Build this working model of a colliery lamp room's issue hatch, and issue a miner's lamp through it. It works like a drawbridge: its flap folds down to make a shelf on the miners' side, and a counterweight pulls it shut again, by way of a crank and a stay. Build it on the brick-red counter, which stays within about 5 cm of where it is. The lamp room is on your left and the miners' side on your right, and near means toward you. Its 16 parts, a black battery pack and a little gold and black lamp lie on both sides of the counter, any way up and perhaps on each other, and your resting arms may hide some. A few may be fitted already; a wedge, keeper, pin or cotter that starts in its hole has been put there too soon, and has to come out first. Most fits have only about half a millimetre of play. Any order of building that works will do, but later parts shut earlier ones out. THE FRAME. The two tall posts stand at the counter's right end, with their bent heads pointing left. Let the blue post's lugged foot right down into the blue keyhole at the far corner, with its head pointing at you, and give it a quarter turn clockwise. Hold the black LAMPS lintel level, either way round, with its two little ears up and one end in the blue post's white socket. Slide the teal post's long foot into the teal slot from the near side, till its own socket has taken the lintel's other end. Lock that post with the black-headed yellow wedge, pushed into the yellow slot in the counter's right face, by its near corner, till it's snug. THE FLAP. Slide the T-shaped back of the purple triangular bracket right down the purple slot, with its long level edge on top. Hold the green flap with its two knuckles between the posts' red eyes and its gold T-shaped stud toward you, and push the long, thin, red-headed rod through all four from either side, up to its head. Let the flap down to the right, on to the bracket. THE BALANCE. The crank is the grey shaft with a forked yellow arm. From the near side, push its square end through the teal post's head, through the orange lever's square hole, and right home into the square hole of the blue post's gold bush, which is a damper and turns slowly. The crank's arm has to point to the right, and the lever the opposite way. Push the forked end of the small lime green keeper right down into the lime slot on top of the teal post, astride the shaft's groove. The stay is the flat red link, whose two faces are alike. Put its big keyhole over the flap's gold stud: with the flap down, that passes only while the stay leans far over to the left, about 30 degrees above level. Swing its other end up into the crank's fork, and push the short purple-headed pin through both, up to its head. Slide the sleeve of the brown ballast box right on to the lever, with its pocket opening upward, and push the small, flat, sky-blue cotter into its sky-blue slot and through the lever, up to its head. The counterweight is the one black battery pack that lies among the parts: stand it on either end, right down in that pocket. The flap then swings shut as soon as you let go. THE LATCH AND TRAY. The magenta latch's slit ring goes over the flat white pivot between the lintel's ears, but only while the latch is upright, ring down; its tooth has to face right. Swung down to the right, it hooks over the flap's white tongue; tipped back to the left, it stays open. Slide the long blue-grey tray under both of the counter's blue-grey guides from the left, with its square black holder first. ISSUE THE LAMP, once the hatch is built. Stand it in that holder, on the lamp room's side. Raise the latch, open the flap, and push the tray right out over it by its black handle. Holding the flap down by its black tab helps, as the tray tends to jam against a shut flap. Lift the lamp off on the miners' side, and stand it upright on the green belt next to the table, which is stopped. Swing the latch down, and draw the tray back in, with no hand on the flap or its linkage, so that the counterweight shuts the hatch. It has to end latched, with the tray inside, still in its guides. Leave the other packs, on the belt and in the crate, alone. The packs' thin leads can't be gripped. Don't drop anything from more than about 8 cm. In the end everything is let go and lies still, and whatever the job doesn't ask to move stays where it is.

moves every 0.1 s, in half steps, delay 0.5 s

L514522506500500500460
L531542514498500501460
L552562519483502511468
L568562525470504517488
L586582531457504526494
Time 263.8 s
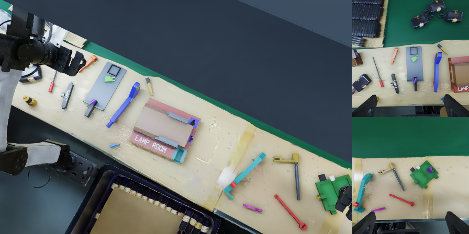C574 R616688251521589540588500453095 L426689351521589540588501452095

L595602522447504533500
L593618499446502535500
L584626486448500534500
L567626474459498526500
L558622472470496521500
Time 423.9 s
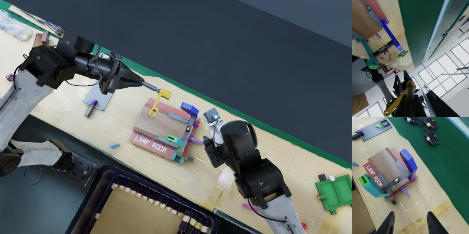C574 R524698296473575560584488553045 L479680326583555491544444570012

R453392545592480464500
R460398542583484470500
R464406535574488475500
R470414530565490479500
R473428527556492482500
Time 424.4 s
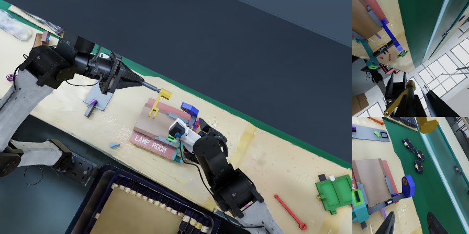C574 R512696303476553581560442556045 L479680326583555492544444570012

R477438520548494485500
R477444518545496487500
R478446513542494491500
R477450511539494490500
R476450510539494490500
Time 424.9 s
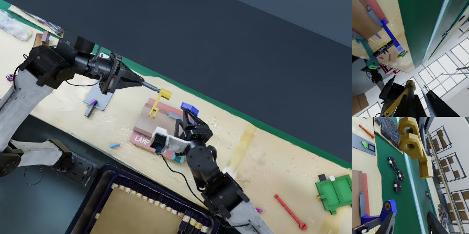C574 R504689307470528591538416538045 L479680326583555492544444570012

R475452508539492490500
R482454504531494496500
R489456501525498501500
R496456500519500506500
R499458498515502508500
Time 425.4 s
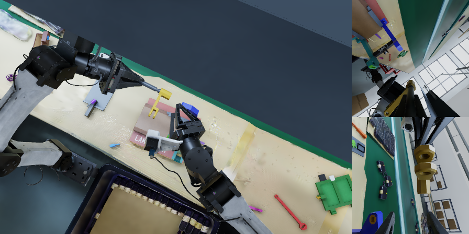C574 R500687310467515593526406524045 L479680326583555492544444570012

R499464498512502507500
R500468500511502508500
R502472499510502506500
R502478499507502505500
R502486499
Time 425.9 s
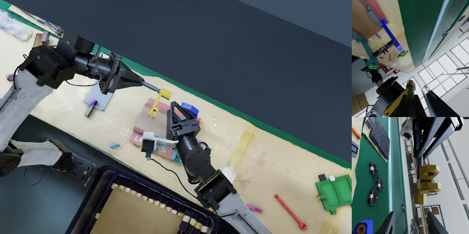C574 R497686311464509593520404517045 L479680326583555492544444570012

R502492499
R503496501
R504500500
hold
R501500511500504500500
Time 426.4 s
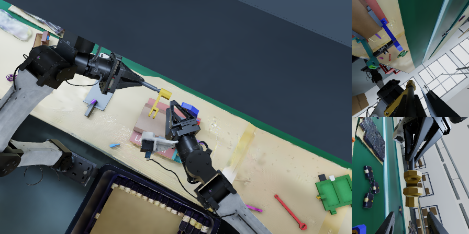C574 R497682311464503593523403512045 L479680326583555492544444570012

R498500523
R493500532
R490496538
R491492536
R493490532
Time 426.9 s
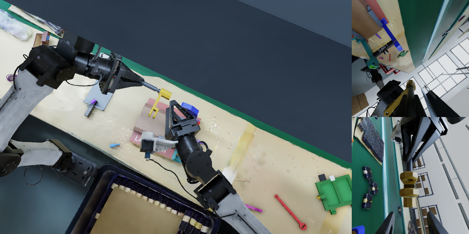C574 R497682311464503593523403512045 L479680326583555492544444570012

R497494530
R499498530
R499504525
R500504522
R499504516
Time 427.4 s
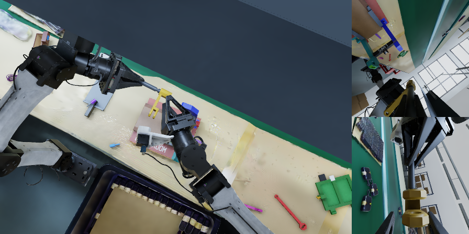C574 R494682316465502594524404511045 L479680326583555492544444570012

R500502513
R501502511
R501504511
R501502511
R500504509
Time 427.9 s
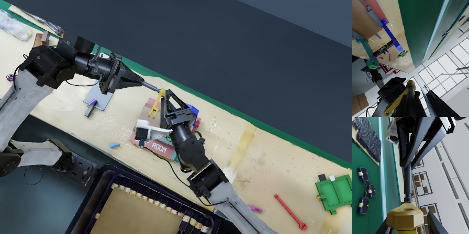C574 R494682319466502594524404510045 L479680326583555492544444570012

R500504504
hold
hold
hold
hold
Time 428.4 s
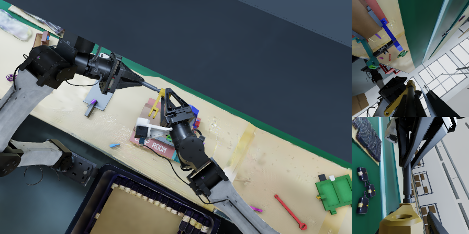C574 R494682320466502594524404511045 L479680326583555492544444570012

hold
R500498500501502502476
R500498500501502502476
R500498500501502502486
R500494500
